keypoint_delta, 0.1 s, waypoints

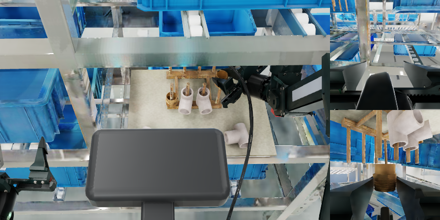R 143 694 560, -66 43 62, -69 -1 -73, 34. L -259 541 285, 5 7 100, -100 2 5, 84. Camera 799, 0 83 55, 100 0 0

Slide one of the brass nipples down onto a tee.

R475495490525493513533495544 L500500500
